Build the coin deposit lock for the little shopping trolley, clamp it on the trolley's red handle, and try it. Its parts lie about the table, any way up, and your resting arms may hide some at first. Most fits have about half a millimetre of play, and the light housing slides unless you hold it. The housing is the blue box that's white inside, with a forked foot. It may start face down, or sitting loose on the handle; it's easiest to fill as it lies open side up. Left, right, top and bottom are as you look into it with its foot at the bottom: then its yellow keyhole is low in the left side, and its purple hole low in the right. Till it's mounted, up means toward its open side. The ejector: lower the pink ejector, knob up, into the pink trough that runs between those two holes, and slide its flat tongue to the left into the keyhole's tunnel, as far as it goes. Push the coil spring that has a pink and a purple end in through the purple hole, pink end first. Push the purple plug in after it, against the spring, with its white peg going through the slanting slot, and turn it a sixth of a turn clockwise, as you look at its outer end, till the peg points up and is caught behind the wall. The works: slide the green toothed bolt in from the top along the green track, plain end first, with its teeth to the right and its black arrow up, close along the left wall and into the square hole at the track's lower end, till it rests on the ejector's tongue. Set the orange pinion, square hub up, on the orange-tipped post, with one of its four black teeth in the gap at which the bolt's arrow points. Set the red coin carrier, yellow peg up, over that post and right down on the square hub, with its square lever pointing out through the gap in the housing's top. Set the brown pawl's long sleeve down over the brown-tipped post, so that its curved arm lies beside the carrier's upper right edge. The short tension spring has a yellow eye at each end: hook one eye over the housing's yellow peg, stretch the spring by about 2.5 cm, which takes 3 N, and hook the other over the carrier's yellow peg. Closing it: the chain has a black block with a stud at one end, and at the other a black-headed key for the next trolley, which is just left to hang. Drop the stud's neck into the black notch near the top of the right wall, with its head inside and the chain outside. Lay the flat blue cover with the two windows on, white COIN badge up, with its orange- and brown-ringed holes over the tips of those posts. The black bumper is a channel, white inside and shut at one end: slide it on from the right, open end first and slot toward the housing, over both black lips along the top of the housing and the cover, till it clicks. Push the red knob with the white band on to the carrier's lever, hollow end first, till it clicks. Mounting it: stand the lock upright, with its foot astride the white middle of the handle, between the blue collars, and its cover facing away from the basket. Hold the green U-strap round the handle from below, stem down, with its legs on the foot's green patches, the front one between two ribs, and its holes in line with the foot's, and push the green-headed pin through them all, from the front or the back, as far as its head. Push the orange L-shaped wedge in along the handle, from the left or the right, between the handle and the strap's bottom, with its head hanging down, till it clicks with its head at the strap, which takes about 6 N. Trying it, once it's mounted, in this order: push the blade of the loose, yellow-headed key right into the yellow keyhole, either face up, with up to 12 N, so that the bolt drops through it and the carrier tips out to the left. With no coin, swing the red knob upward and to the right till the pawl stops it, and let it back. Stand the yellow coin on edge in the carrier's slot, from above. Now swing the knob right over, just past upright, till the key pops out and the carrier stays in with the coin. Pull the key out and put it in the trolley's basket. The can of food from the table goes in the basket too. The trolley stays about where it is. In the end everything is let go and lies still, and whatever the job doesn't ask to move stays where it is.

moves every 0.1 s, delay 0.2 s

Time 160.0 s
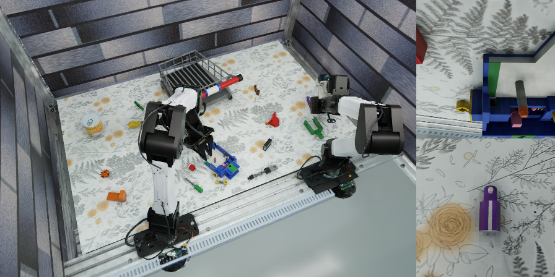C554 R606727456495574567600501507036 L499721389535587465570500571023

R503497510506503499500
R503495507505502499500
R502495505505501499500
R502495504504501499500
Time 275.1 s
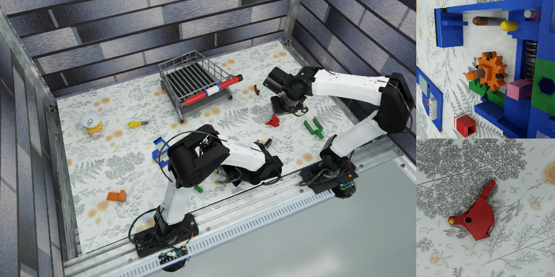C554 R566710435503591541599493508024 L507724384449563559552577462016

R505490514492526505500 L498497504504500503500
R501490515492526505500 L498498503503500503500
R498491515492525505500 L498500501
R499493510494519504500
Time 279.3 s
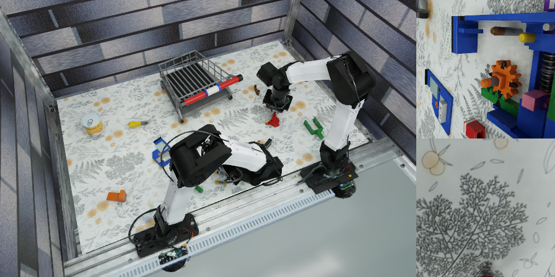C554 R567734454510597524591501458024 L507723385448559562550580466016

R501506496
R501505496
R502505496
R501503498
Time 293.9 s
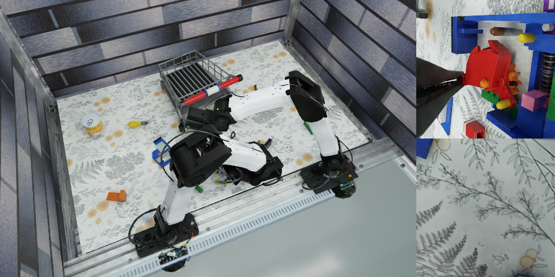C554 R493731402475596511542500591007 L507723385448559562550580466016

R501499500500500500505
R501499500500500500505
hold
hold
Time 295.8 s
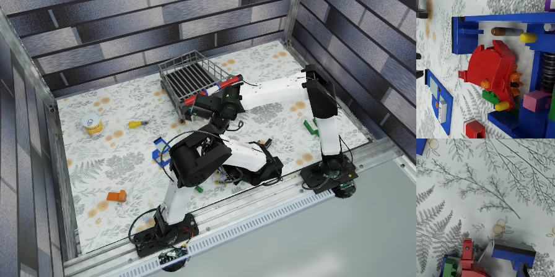C554 R500718408473595514548501587011 L507723385448559562550580466016

R516483533507513506500 L499499501497499496500
R516483535507514507500 L498499503494497493500
R520481541508515508500 L496499504491496489500
R514480536508513508500 L496497503492496490500
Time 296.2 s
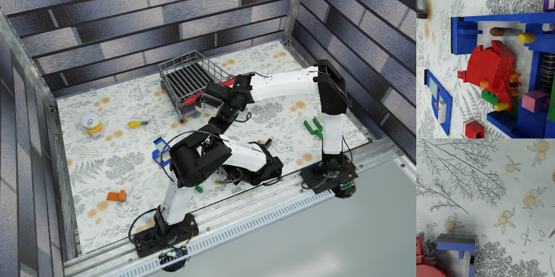C554 R507716417474594520558499581011 L507723385449561561551579465016

R514481536509513509500 L498496503492497488500
R516484536509514509500 L500497502491498487500
R522485540509516509500 L499497503490498485500
R516484536508514508500 L500497502492498488500
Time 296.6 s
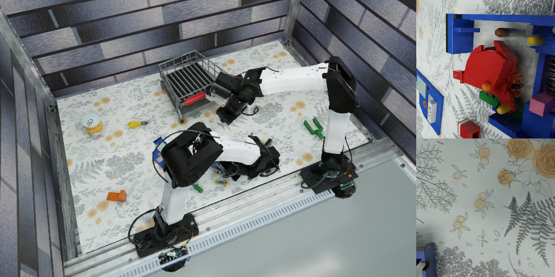C554 R514714427473592528567498574011 L506723386452570554560570461016

R516484536509514509500 L501497502492500487500
R517485536510514509500 L502498502492501487500
R524488539511516509500 L501496505492501484500
R518486534510514508500 L501496503494501487500
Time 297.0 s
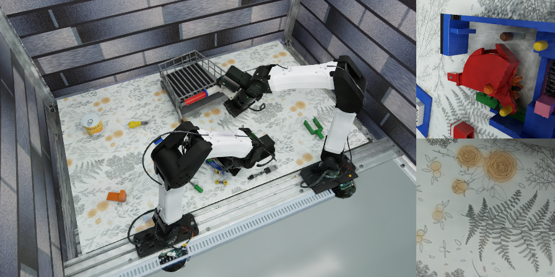C554 R521713436473589536576497565011 L505722388460579547568560458016

R517486534510514508500 L503496503494502486500
R519487535511515508500 L504496503494504485500
R526490539511517508500 L503494506494504482500
R521488533510514507500 L504494505496503485500
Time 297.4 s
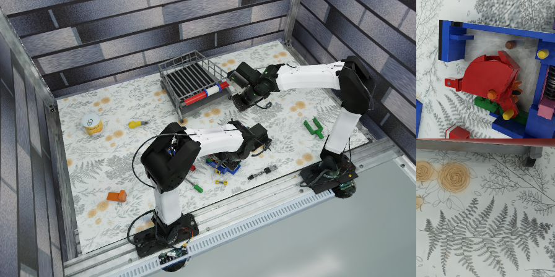C554 R529714445475586544584497554011 L505720389470585542575549455016

R520488532511514508500 L507493506498505485500
R521490533512514508500 L508493506499506484500
R528493536513517508500 L506490508499507482500
R521490532511514507500 L506489508500505484500
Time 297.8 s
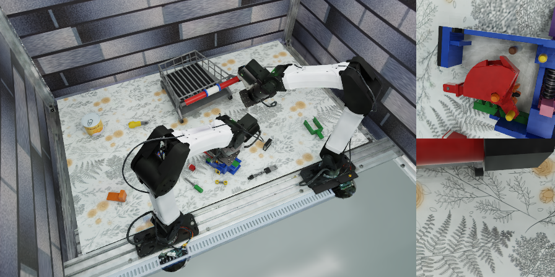C554 R537715452478583551590497543011 L504719391481590539579537452016

R520492531512514507500 L509488509502507484500
R521494532513514508500 L510488508502508484500
R529500534513516508500 L508486510503509482500
R522496530512514507500 L508486510504507485500
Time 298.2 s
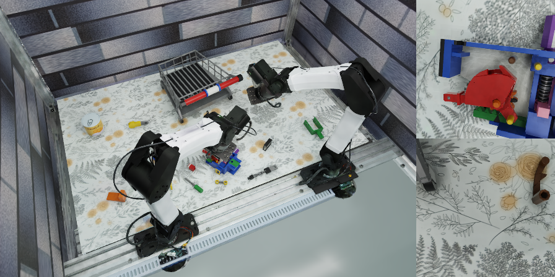C554 R546718460483580558595497531011 L504716393494592539582527449016

R511499532512511507500 L509484511506509484500
R504505535511509506500 L510482512507511483500
R504515536510508505500 L508480513508510483500
R504512527507506503500 L508473516512513481500
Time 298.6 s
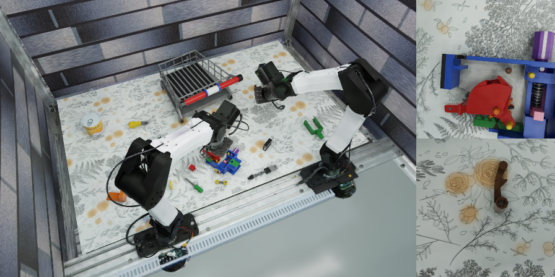C554 R552722467487575564598499521011 L504713395508591540582518445016

R500500518507504503500 L509469517515515479500
R496488514508502504500 L508466518518517479500
R497488512507502503500 L509462519521518480500
R499490510506502502500 L510459518524519482500
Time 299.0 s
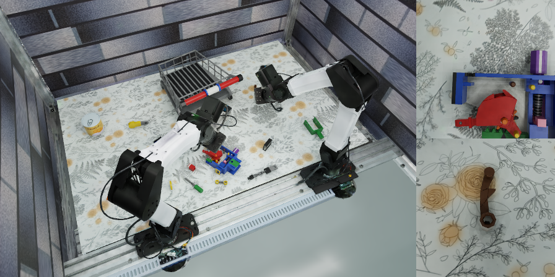C554 R554728471489574566598500517011 L502707399524585547580511441016

R500492508505502501500 L509457517526520483500
R501493507504502501500 L507456515528520486500
R501495505503502500500 L506454514529520487500
R501497503 L506453512531520489500
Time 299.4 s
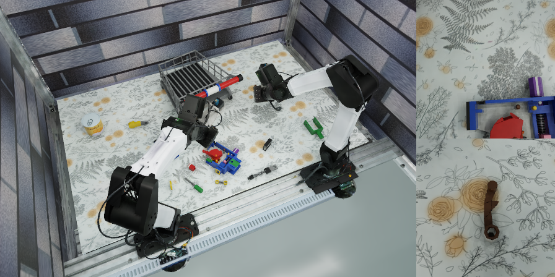C554 R553726472488572569599501517011 L500700403541571557573511433016

R501499502 L505452511532519491500
L504452508533519493500
L503451506534518495500
L502452504534517497500
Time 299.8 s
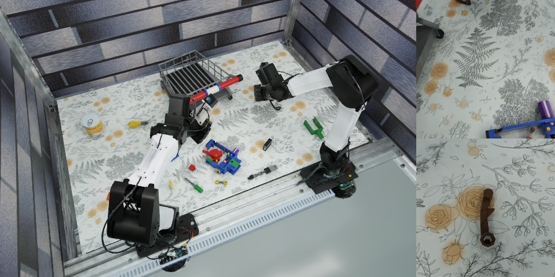C554 R553725473489570570599500515011 L498691406554554565566521428016

L501452502535517498500
L500453500535516500500
L499454498536516501500
L499455495536516503500
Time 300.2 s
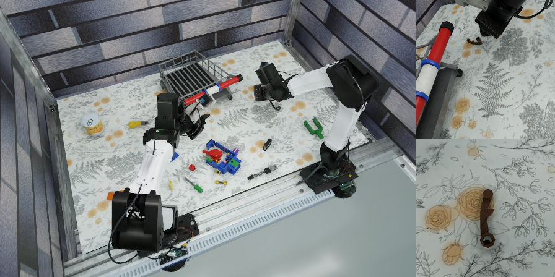C554 R553725473489570570599500515011 L496683409561536570559538429016

L499455493536515504500
L499456491536514506500
L499458489535514507500
L501467490528511506500
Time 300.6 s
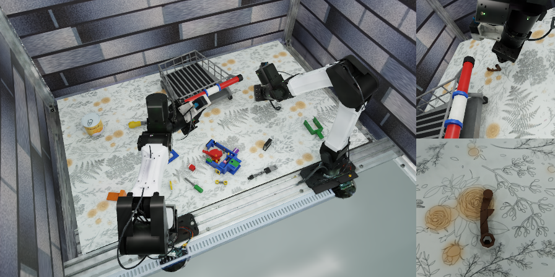C554 R553725473489570570599500515011 L494674409567520571551558436016

L501470489526510507500
L501474488524509507500
L499475488523508507500
L501479489519507505500
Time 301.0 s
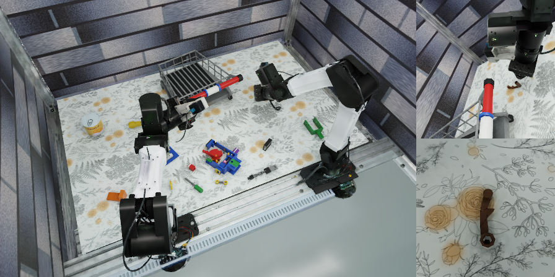C554 R553726473489570570599500515011 L492668408571510569543572446016

L501481489518507505500
L501482489518506506500
L499482489519506506500
L499482489519506507500
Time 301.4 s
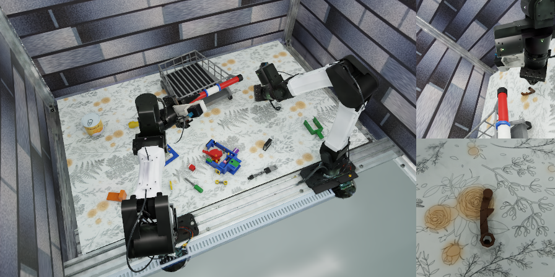C554 R553726473489570570599500515011 L492665407574504568538580454016

L500485490516505506500
L501488491513505504500
L502490492510504503500
L502492493508503502500
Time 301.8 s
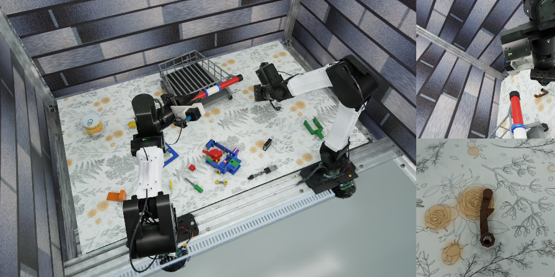C554 R553726473489570570599500515011 L491662406575500566533586461016

L501494494506503502500
L501494494506502502500
L501495495505502501500
L501496496504501501500
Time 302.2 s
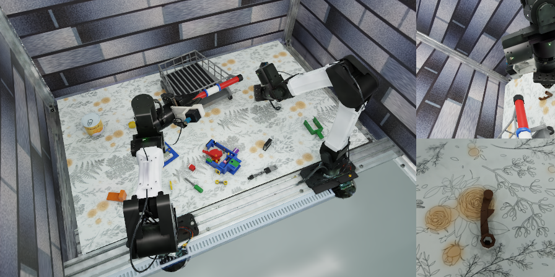C554 R553725473489570570599500515011 L491661406576499565532588464016

L501497497
L500498499
hold
hold
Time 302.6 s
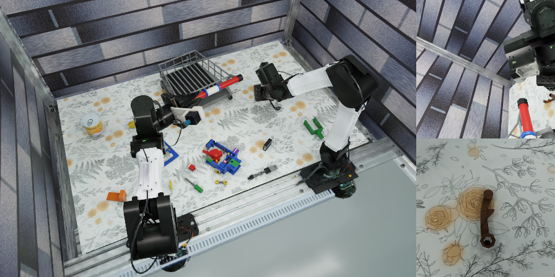C554 R553725473489570570599500515011 L492660405577497563530589467016

hold
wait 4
R498505508500499501518
R496509515501499502518
R495510516502499502510
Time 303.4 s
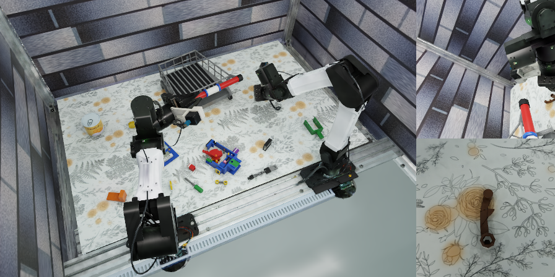C554 R554726474489571570599500515019 L492660404577497563530590467016

R494508515502498502500
R493504514503498502500
R493502514503498502500
R494502511503498502500
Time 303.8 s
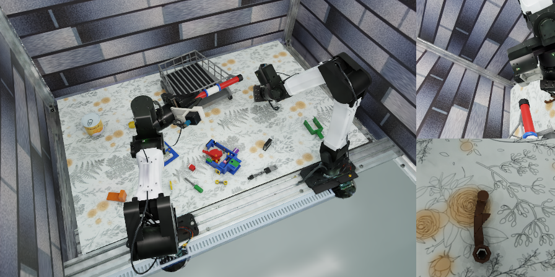C554 R554731478490572569599500514029 L492660404577497563530590467016

R495503509502498502500
R496503508
R496503508502499501500
R496503508
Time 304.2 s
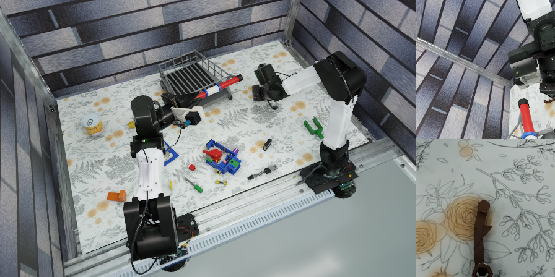C554 R554733480490572569599500515029 L492660405577497563531589467016

R496502507
R496500505
R497498504
R496497503
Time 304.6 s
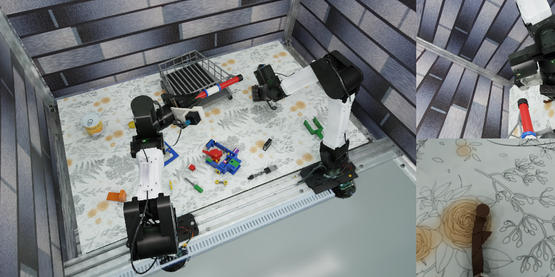C554 R554735481490572569599500514029 L491660405577497563531589467016

R497497503
R497497502
R497498502
R498499501
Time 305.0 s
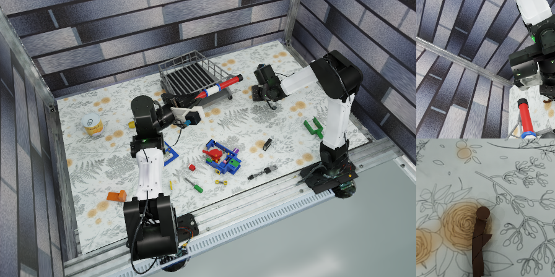C554 R553734482489571570599500515029 L491660405577497563531589467016

hold
hold
hold
hold
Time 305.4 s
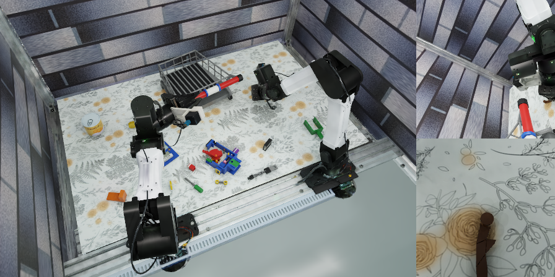C554 R552734482488570571599501516029 L491660405577497563531589467016

hold
R501501499499500499477
R501501499499500499477
R501501499499500500489
R500501499499500500495
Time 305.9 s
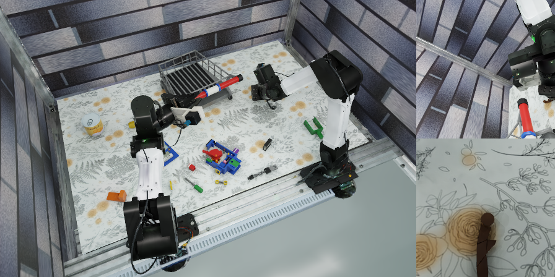C554 R552734482488570571599501516012 L491660405577497563531589467016

R501501499499500500495
R500501499499500500495
hold
hold
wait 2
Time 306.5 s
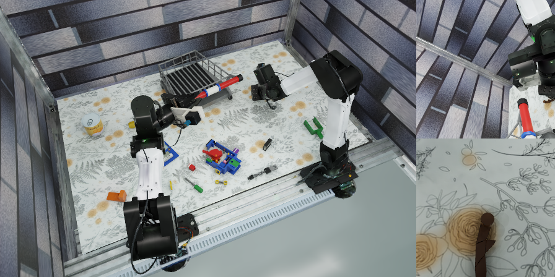C554 R552734482488570570599501516012 L491660405577497563531589467016

R501486498 L511499509500500500505
R501472496499500501490 L523499519500500500505
R501463495 L529497524
R500453490500500507490 L518490519503498500500
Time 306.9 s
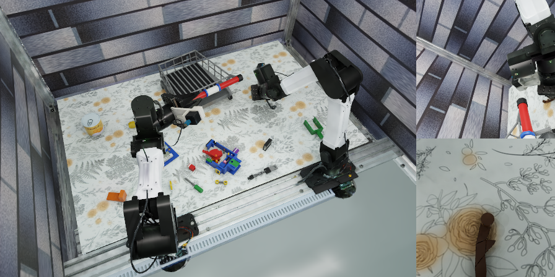C554 R552733482489572569599500516012 L494662406578499562530588463020

R498450484500500512490 L504482512506496500500
R498453478498500515490 L498480506507496500500
R495456474496500518490 L499481504507497500500
R492461472494499519490 L499482503507498500500
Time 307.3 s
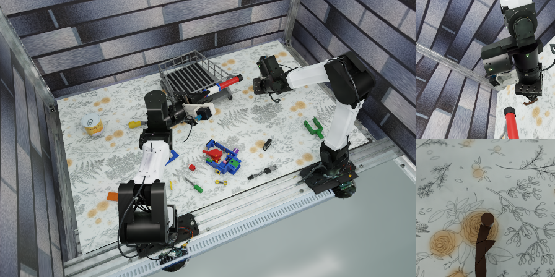C554 R552719478482571568598508517012 L499664410579501562530587460020

R492470475494499517490 L499482502507499500500
R489470474493499518490 L499485501506499500500
R486467473493498520490 L500491500503499500500
R487468477494499518490 L501496500
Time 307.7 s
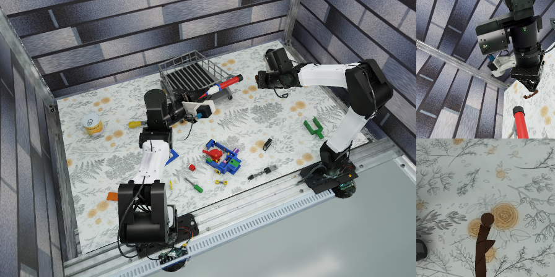C554 R550709471470571564595525517012 L499661411578498563531588465020

R485463477494498519490
R482460475493498520490
R484465477494497518490
R483463474493497519490 L501501498
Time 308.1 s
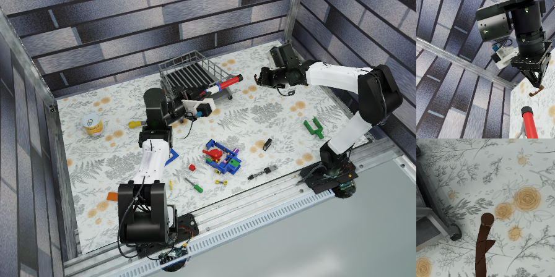C554 R548701465459570559590542514012 L498660411577497564531589467020

R482462472492496520490 L501501499
R484467476493497517490 L501502499
R483463474492496518490 L501503500
R482461471491495519490 L500502500
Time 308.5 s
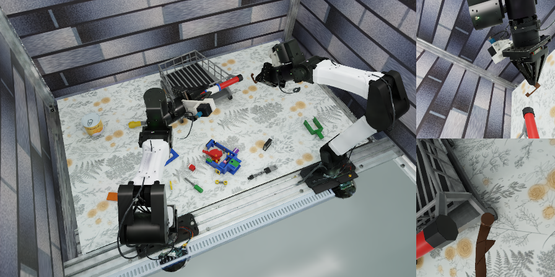C554 R543693458446566552581557512012 L499659411577497564531589467020

R484466475493496517490
R484463472491495518490
R483462470489495519490
R485467475491495516490
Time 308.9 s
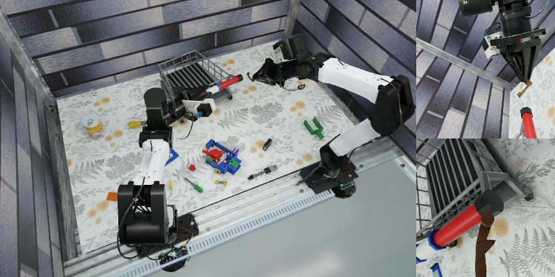C554 R539686452435562544572569508012 L499660411577497564531589466020

R484464471491494517490
R484462468489493517490
R487466473491494515490
R486463471490493516490
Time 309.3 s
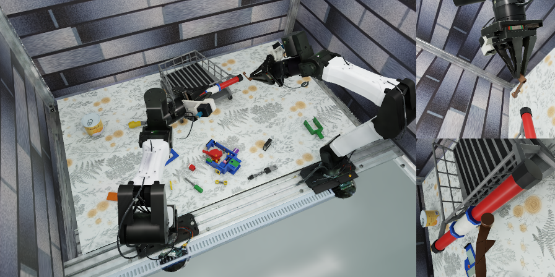C554 R535679445425557534561579502012 L499660411577497564531589466020

R485462467487492516490
R488468472490493513490
R487465469489492514490
R487464466487491515490
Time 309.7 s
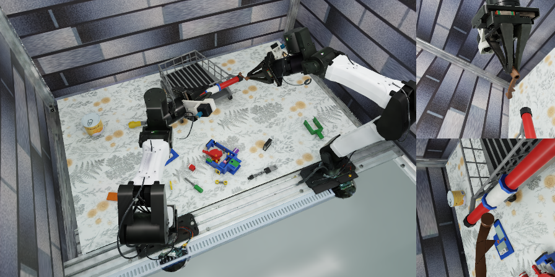C554 R531671437417551522551586495012 L499660411577497564531589466020

R485461461484489516490
R485460460483488517490
R490466469487490514490
R491469472489491512490
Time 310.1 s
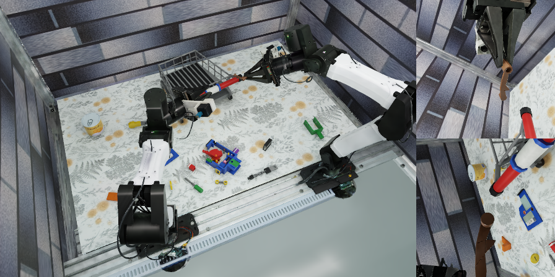C554 R527664429410544508542589484012 L499660411577497564531589466020

R490470475491491512490
R490470475492491512490
R491473480494492511490
R491477484495493509490
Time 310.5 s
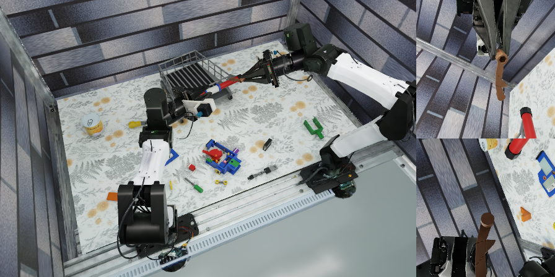C554 R524660422407538496537589473012 L499660411577497564531589466020

R491480486496493509490
R490483487496493508490
R490485488497493508490
R490487489497493507490
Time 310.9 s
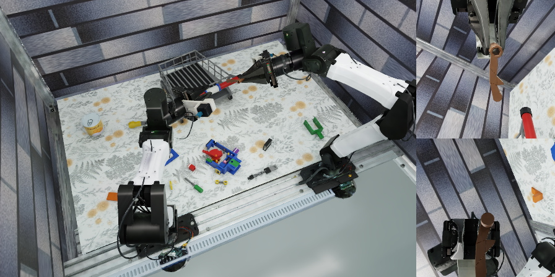C554 R522657419406533488535588468012 L499660411577497564531589466020

R490488489497493507490
R492490490498494507490
R494490492500496506490
R496491494501497505490
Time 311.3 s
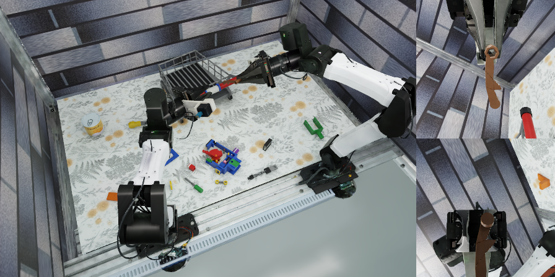C554 R520656417406529482534587464012 L499660411577497564531589466020

R498494495501498504490
R498495495502498504490
R498495495502498504490
R499496496502498503490
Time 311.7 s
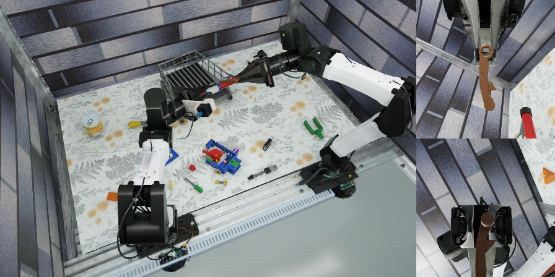C554 R519655416406527481532587464012 L499660411577497564531589466021

R500496497
R501497498
R501498499
R501499499
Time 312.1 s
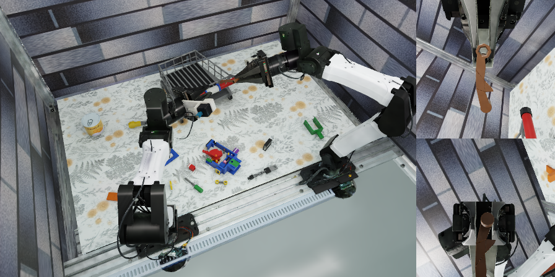C554 R518654416405525480531589465012 L499660411577497564531589466021

hold
hold
hold
hold
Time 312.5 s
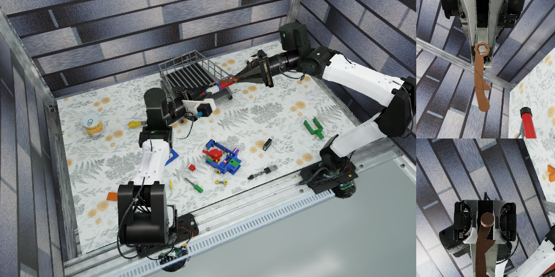C554 R519654415405525480530589466012 L499660411577497564531589466021

hold
L507499508501500499500
L512498514502499498500
L515496518502499497500
L510494514502498497500
L507492511502497497500
L507493508502498497500
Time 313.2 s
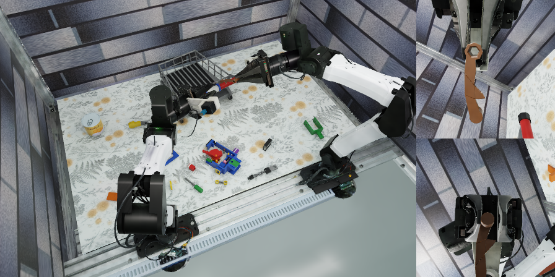C554 R519654415405525480530589466012 L503661415578497563531588465021

L508495508
L507498507
L506497507500499499500
L507496505
